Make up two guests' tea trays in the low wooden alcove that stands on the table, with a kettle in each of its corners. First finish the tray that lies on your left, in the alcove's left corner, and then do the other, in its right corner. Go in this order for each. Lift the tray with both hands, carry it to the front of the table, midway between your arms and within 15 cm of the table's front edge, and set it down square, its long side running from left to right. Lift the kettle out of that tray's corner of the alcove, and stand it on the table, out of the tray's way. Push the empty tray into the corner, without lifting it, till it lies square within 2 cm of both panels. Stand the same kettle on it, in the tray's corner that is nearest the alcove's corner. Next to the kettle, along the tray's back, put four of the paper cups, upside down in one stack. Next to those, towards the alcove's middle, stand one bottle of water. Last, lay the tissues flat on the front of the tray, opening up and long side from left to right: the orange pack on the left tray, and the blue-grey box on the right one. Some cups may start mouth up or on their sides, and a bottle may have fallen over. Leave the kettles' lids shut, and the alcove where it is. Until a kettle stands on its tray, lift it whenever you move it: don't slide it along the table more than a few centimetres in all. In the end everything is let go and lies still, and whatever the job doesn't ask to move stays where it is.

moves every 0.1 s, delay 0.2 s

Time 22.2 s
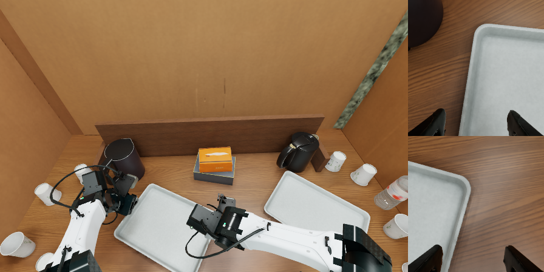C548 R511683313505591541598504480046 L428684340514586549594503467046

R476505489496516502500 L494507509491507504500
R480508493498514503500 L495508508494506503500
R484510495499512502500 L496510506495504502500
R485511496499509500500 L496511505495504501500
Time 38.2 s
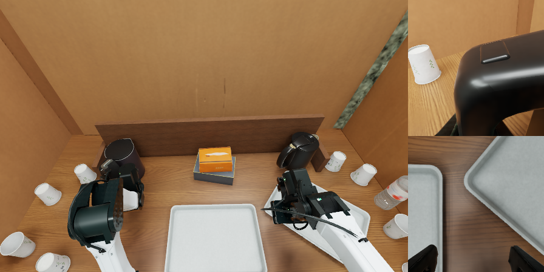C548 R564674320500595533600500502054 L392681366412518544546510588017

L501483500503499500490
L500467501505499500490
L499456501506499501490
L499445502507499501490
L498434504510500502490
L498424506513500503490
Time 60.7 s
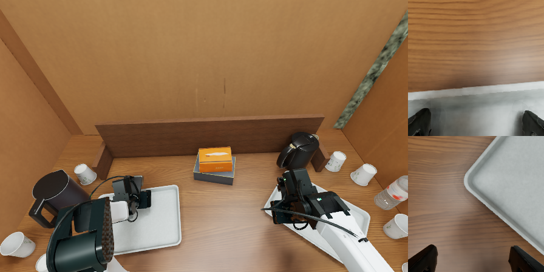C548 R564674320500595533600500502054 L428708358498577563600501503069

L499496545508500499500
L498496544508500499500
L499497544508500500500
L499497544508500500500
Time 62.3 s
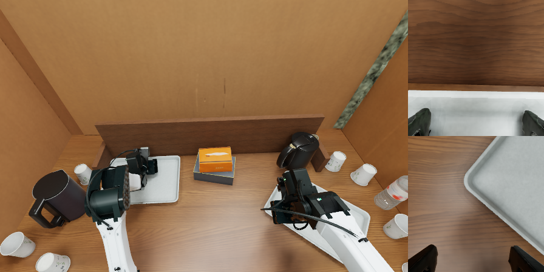C548 R564674320500595532600500502054 L427707404497554584600500503069

L501501509
L501502504
L500504500
L500505497498501500500
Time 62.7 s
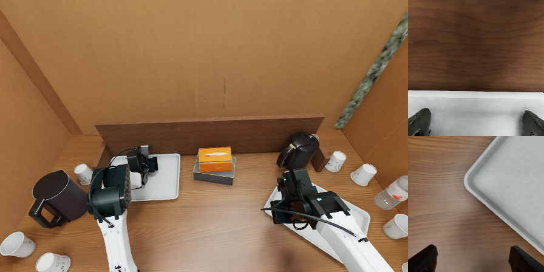C548 R564674320500595532600500502054 L427707407497552585600500503069

L500505497
L500505497
L500505497
L500505497
L500505497
L500505497
L500505498
L500504498
L500504498
L501504498
L501504498
L501503498
L501503499
L502502499
L502502499
L501502499
L501502499
L502502499
L502502499
L501502499
L501502499
L501502499
L501487491
L500472482
L493464475502496500500
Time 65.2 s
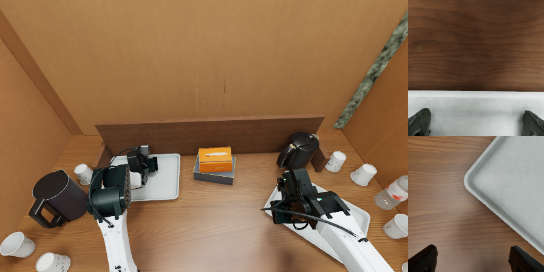C548 R564674320500595532600500502054 L427707407498553585600501502069

L484455477506491502500
L474453478510484504472
L466450478512479506472
L461451477513475508486
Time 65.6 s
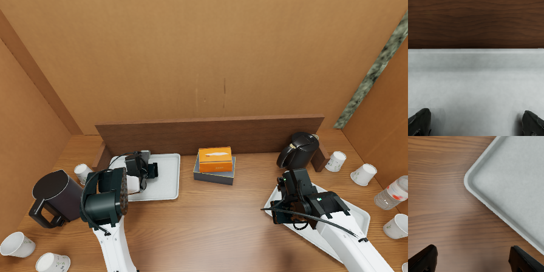C548 R564674320500595532600500502054 L430706395500559580600498501062

L458454475513474509500
L457455474513473509500
L456456473512472509500
L456456472513472509500
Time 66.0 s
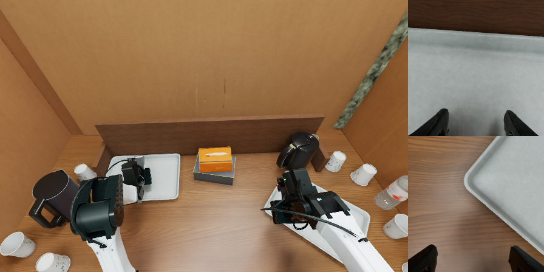C548 R564674320500595532600500502054 L423702383483556581598503518041

L456456471513472509500
L456457469513471509500
L457457469513471509500
L458457468514471510500
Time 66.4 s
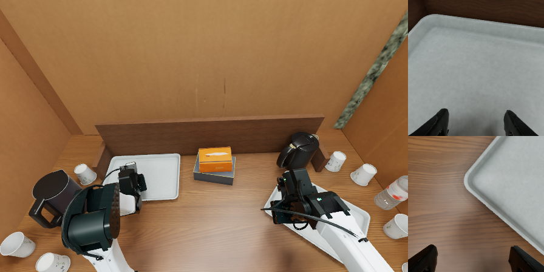C548 R564674320500595532600500502054 L415698372464553577592508537041

L458458466514472510500
L458459465513472509500
L459459463513471509500
L460458464514471510500
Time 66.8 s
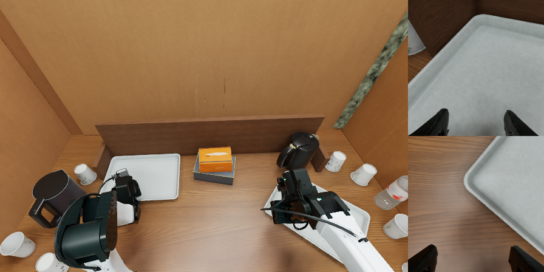C548 R564674320500595532600500502054 L408695362448548571584512553041

L461459462514471510500
L462461460513472510500
L463461459513472510500
L464460459513472510500
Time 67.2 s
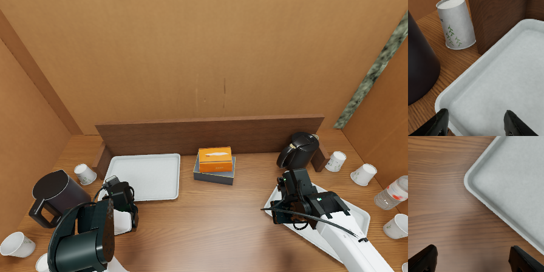C548 R564674320500595532600500502054 L399691350430541559569515571041

L464461459513472510500
L465461458513472510500
L467463457513472511500
L468463456513472511500
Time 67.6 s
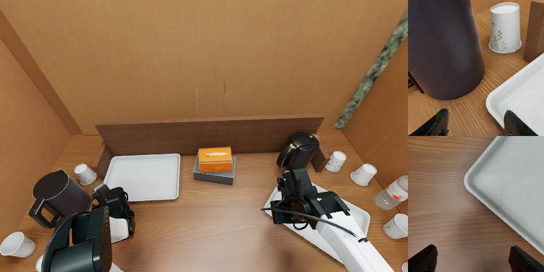C548 R564674320500595532600500502054 L392688340419536546555516582041

L469465455512472511500
L468465455512473511500
L469465456512473511500
L477469467511479509500
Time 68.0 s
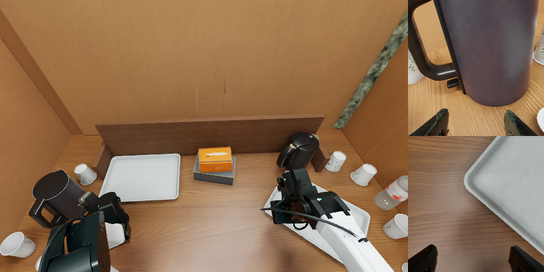C548 R564674320500595532600500502054 L383684327408528528533516593041

L477476475509484508500
L475481481507487507500
L474486483505488506500
L477487491504492505500
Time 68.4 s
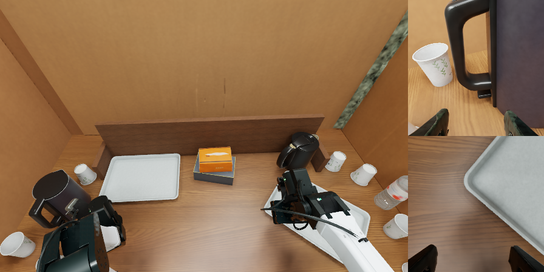C548 R564674320500595532600500502054 L376681319404524515519513597041

L478481499506495506500
L479477504507496506500
L481476505508496507500
L482476505508496507500
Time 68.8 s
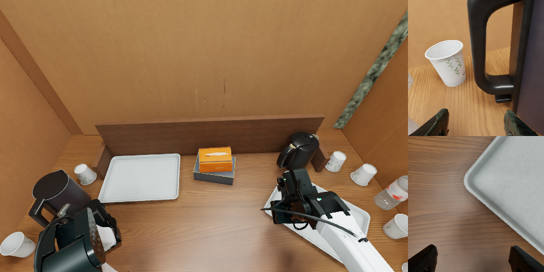C548 R564674320500595532600500502054 L371684316404525511515515598041

L483477504507496507500
L483476503508496507500
L483476503508496507500
L486477502507496506500
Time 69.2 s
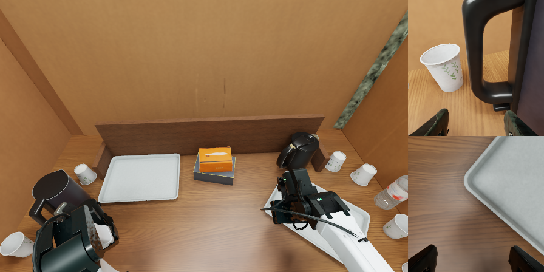C548 R564674320500595532600500502054 L368684318404525512516514598041

L488477501507496506500
L490476501507496506500
L490477500507495507500
L490476500507495507500
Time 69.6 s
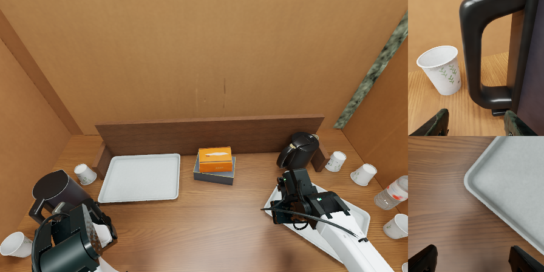C548 R564674320500595532600500502054 L367684318404525513516513598041

L491477500506495507500
L493481498505495505500
L495486497503496504500
L497489496503496503500
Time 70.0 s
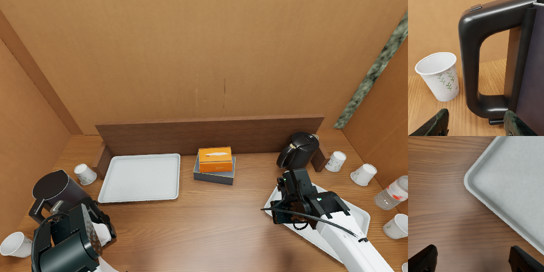C548 R564674320500595532600500502054 L366681319403522513515511598041

L498491497502498502500
L499494498
L500496499
hold
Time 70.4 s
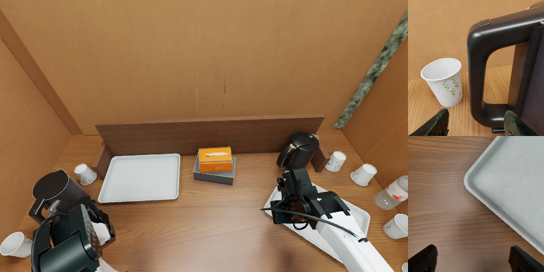C548 R564674320500595532600500502054 L365678318402519510512509599041

hold
hold
hold
hold
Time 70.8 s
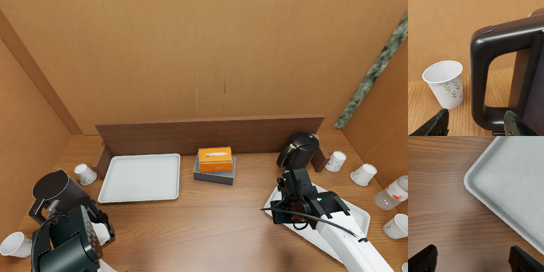C548 R564674320500595532600500502054 L365678318402519510512509599041

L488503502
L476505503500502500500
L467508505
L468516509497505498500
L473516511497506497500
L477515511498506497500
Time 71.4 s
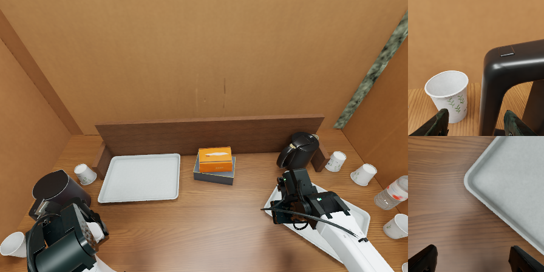C548 R564674320500595532600500502054 L355677317402516507508507599041

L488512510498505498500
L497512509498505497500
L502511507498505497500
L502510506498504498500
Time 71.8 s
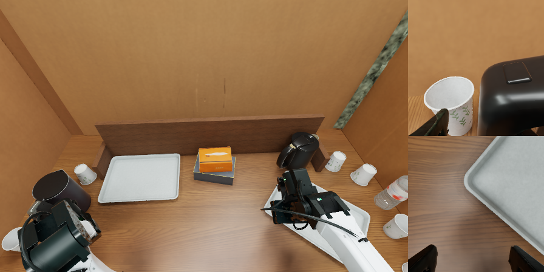C548 R564674320500595532600500502054 L349678318402517508510507599041

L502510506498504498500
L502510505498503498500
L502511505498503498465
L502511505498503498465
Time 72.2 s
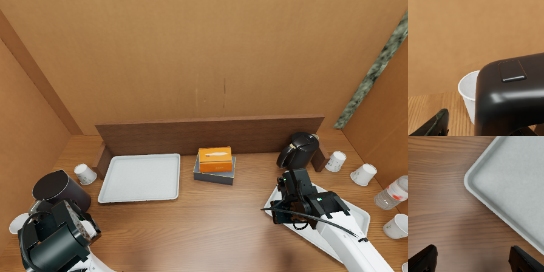C548 R564674320500595532600500502054 L349678318402517509510507599041

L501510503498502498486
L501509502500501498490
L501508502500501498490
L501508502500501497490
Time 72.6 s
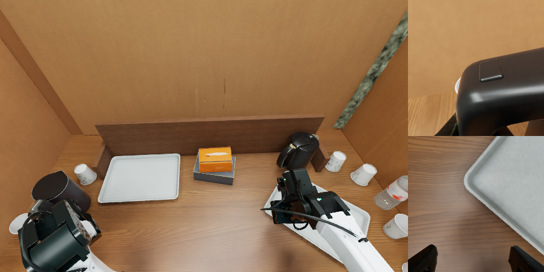C548 R564674320500595532600500502054 L350678319402517511512509599017

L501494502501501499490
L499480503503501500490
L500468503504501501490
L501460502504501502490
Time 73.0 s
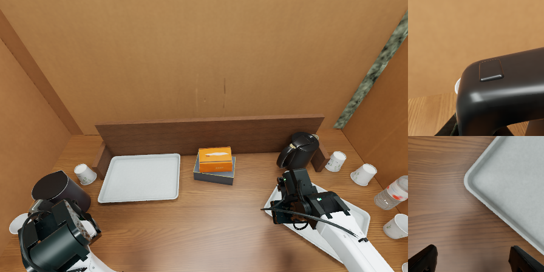C548 R564674320500595532600500502054 L349678319402517510512509599017

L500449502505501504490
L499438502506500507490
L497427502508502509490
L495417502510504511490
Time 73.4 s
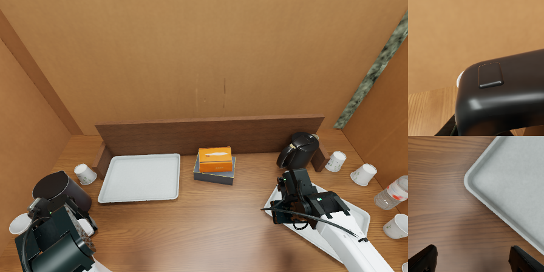C548 R564674320500595532600500502054 L351677319404527510514515598017

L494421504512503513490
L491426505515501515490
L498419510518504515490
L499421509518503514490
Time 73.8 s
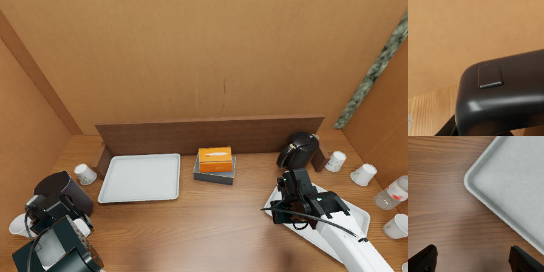C548 R564674320500595532600500502054 L352673318406531513520521596017

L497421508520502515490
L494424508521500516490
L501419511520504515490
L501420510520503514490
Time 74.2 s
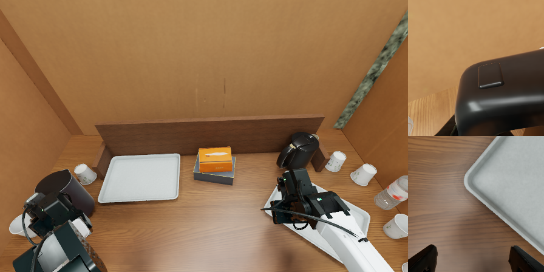C548 R564674320500595532600500502054 L354671319407532516524522595017

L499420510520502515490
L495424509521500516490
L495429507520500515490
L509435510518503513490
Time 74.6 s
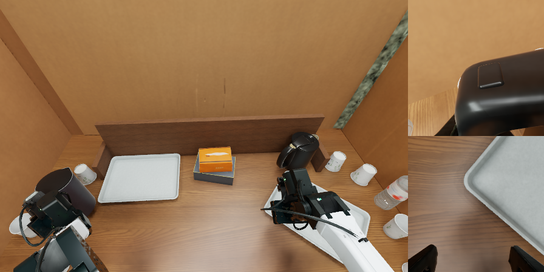C548 R564674320500595532600500502054 L355668319408533519527521594017

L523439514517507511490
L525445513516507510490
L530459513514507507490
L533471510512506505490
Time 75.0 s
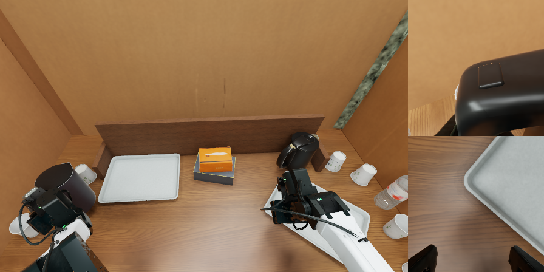C548 R564674320500595532600500502054 L358661322407528524530518594017

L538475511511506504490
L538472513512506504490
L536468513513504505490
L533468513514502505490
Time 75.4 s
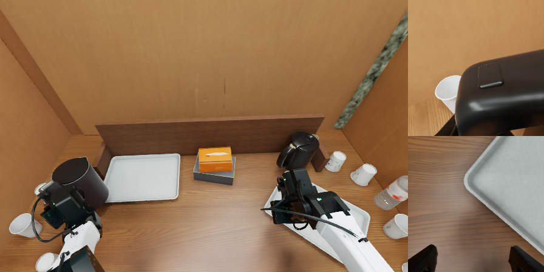C548 R564674320500595532600500502054 L369661328411529536541518589017

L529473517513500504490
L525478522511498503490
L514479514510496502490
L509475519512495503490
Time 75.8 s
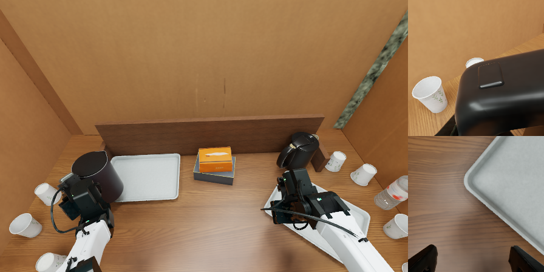C548 R564674320500595532600500502054 L383660337415527545551517585017

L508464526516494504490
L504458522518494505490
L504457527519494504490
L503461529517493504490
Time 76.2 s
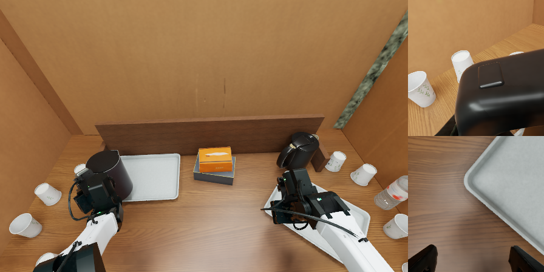C548 R564674320500595532600500502054 L388664344416529546553520582017

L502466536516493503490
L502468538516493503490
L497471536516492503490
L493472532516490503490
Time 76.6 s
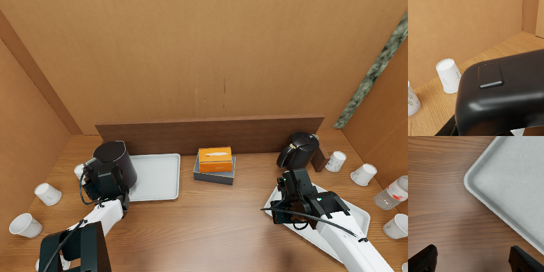C548 R564674320500595532600500502054 L390664356416528546552521583017

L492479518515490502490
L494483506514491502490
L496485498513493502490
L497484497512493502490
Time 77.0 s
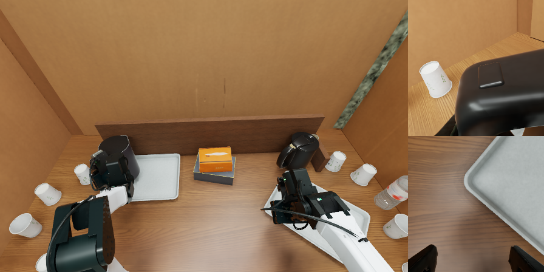C548 R564674320500595532600500502054 L389668363414527544550521584017

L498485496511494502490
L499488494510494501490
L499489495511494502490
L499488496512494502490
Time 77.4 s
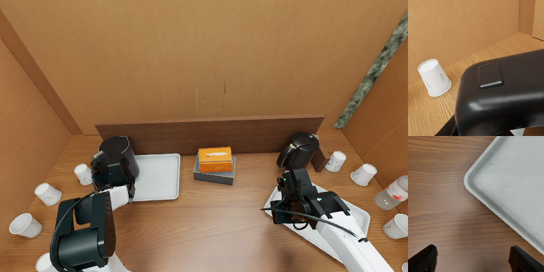C548 R564674320500595532600500502054 L389670364414526543549520585017

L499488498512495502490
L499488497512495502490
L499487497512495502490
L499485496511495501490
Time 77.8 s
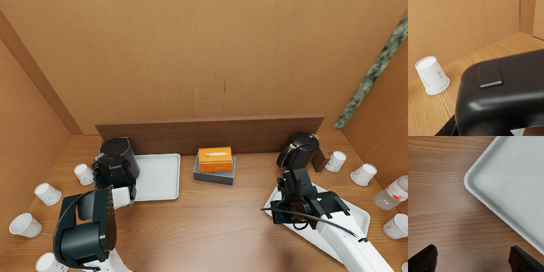C548 R564674320500595532600500502054 L388673365413524544548518586017

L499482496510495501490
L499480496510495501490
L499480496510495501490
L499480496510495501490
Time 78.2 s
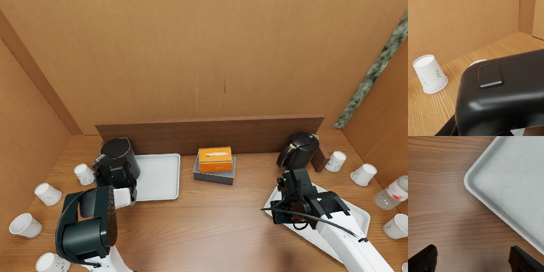C548 R564674320500595532600500502054 L388674365413524544548517586017

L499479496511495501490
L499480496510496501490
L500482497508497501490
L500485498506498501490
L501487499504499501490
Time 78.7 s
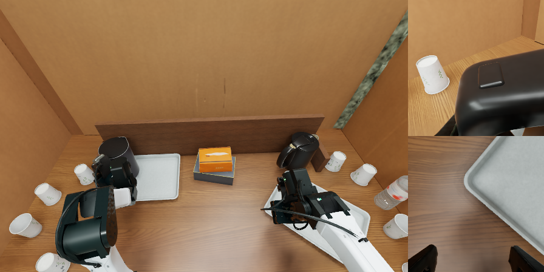C548 R564674320500595532600500502054 L388672364412522542545513588017

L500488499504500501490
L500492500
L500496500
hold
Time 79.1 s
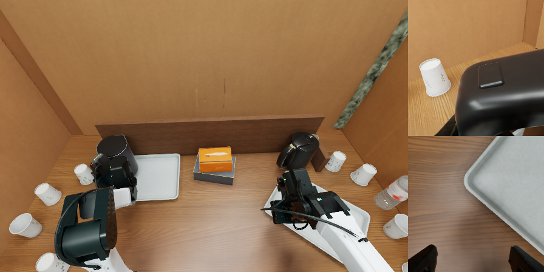C548 R564674320500595532600500502054 L388669364411519542544509589017

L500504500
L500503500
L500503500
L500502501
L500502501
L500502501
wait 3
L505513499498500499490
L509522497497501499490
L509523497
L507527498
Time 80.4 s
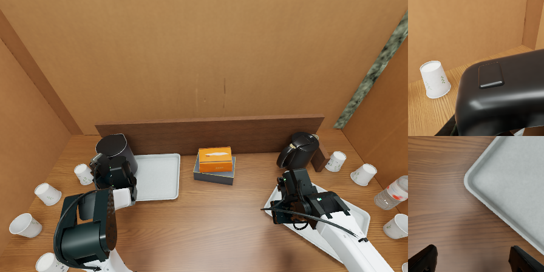C548 R564674320500595532600500502054 L389670363411519542544510589017

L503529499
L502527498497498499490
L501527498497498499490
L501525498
